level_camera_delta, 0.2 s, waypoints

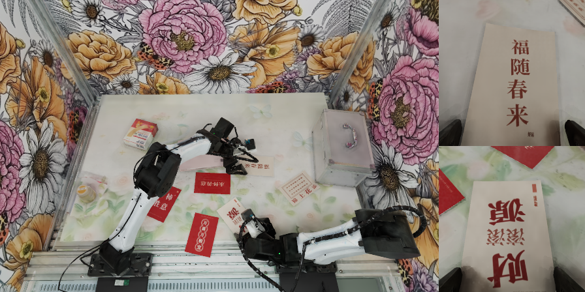R 100 953 264, -43 67 60, 82 1 57, 90. L 101 948 533, 70 72 -6, 0 -8 -100, 94. Camera 966, 0 84 54, 100 0 0

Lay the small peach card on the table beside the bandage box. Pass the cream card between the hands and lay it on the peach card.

R502505496496497499496 L500502492498501500501
